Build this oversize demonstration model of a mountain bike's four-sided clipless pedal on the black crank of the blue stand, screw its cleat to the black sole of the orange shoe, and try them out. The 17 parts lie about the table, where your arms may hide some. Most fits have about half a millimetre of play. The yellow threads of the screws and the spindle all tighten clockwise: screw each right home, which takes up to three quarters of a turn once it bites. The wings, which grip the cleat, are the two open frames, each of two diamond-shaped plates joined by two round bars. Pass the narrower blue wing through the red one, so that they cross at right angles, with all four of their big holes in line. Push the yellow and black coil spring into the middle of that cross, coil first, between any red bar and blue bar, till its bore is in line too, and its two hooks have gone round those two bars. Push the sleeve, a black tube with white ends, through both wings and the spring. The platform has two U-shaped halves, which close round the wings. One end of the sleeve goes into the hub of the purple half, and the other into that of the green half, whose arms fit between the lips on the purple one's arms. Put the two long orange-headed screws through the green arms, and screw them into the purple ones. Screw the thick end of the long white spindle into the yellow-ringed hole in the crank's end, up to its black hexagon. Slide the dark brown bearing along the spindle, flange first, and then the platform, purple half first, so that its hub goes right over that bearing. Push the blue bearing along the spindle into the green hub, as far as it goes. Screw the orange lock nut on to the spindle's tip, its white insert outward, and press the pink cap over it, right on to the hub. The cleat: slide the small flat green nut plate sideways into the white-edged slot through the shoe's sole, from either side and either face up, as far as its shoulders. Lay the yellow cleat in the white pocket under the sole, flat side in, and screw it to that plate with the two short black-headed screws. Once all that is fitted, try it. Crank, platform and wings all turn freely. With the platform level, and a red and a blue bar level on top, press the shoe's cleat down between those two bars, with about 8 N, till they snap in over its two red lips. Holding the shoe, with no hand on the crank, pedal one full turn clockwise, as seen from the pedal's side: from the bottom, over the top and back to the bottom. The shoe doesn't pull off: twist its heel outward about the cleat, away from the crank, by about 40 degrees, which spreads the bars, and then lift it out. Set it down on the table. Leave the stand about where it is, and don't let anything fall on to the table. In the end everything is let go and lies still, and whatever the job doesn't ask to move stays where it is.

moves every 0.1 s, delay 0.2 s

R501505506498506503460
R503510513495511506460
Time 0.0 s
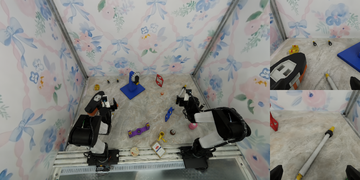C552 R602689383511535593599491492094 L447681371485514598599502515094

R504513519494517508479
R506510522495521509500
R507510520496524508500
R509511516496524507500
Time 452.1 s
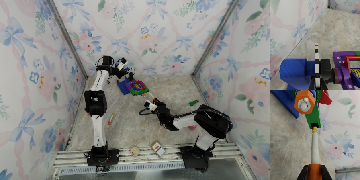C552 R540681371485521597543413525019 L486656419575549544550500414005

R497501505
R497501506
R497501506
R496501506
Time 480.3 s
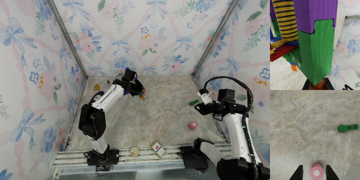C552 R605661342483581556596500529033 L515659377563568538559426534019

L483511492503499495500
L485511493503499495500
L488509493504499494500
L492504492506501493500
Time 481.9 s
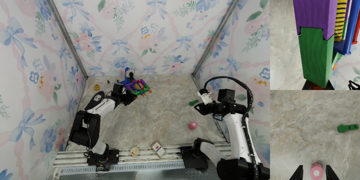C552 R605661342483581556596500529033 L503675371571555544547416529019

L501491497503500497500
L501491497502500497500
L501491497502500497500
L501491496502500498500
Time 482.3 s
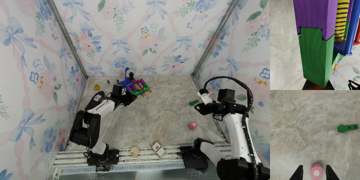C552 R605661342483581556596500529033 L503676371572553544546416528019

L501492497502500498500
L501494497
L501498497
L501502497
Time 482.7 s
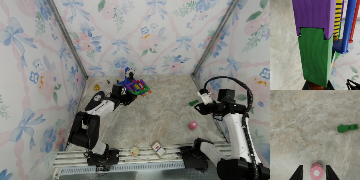C552 R605661342483581556596500529033 L503674371573551546544414526019

L501502498
L501502498
L501502498
L501502498
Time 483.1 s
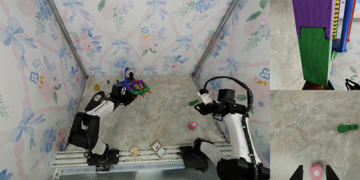C552 R605661342483581556596500529033 L503673371573550546543414526019

L501502498
L500502498
L500502498
L500502498
L500501498
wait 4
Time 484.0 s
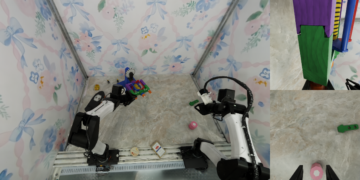C552 R605661342483581556596500529033 L503674370573551546544414527019

hold
R498503506502495495518 L500500501501500500516
R495506513505489489518 L500500501501500500516
R493508518507484485510 L495496498501500500510
R492507522510482482500 L491492496
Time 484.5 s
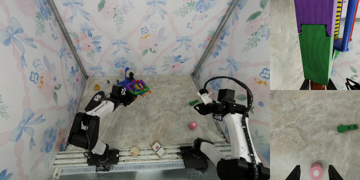C552 R605662342484582556595498531046 L502674370573551545544414527029

R493503524512482481500 L483487495502501499500
R492502526513482481500 L477484496502500498500
R491499525514483482500 L474488510504500493514
R490498524514484482500 L476492522506501488514
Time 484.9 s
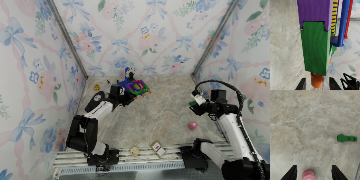C552 R601666347485580558586483547051 L500671369573550546543414526034

R493497520512488486500 L483497524506502488508
R492496519512488486500 L484501530508503486500
R491495518513488486500 L484500532510504484500
R489496516512489488500 L483498531511503485500
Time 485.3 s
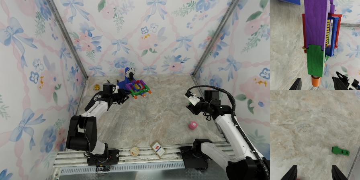C552 R597668352486576563574466558051 L491669374576542550534409524047

R487495517513488487500 L481501530513504485500
R485494518515486485500 L480501529515506484500
R480493519517484483500 L485500522513505488500
R478493518518484483500 L492497512510504493500
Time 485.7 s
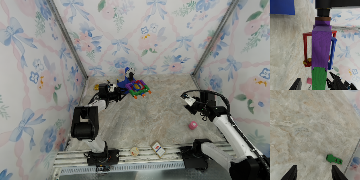C552 R593670355486573567562453564051 L484672383581527552521404517047

R477490518519485483500 L500487505509504496500
R477488517520485484500 L502488503507503498500
R476486516521485484500 L501493503504502498500
R475485516521486484500 L500496503503501499500
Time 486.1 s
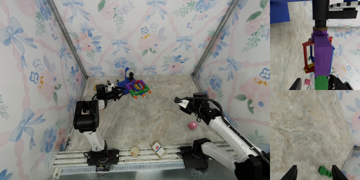C552 R585672358483566573541437567051 L481673386584518552514402510047

R471483517522486485500 L500498503
R469481519523486485500 L499500503
R465481523523487486500 L499502503
R463480525523488486500 L499502503
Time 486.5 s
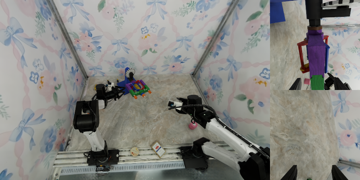C552 R576672360478557579519423561051 L481671386585515551513401507047

R472479522519492491500 L499500502
R471478521519493492500
R467477521520493492500
R466480518518493493500
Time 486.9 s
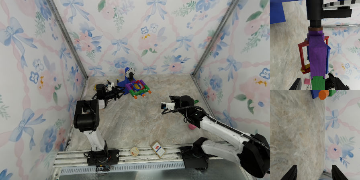C552 R565671365473548583500413550051 L481671387585515551513401507047

R463479517519493494500
R461474517521493495500
R461474516521493495500
R458474513521493496500
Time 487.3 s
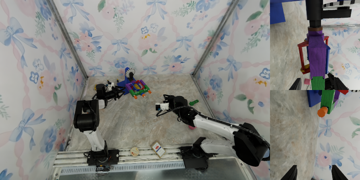C552 R555672368468541586487409539051 L481671387585515551513401507047

R456471511523494497500
R455470509522494498500
R455473505522495498500
R456474502522495499500
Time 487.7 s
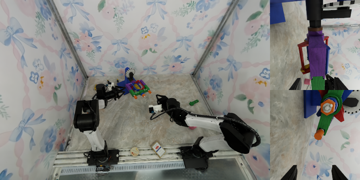C552 R541673369462533587475406525051 L481671387585515551513401507047

R455476499522495499500
R456479495522495499500
R458479493522496500500
R463479492520497502500
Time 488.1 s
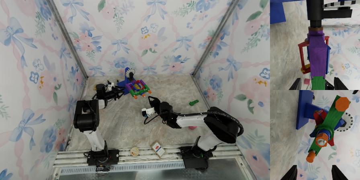C552 R528674368456523587467406508051 L481672387585515551513401507047

R469479494518499503500
R475478498516500504500
R479479500513500505500
R482482501511500504500
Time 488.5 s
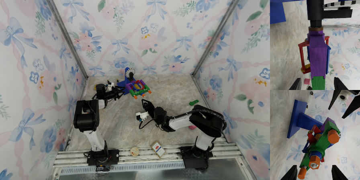C552 R516676364451513586463408492051 L481672387585515551513401507047

R484484501509500504500
R485486500508500504500
R487488500507500504500
R487489500506500504500
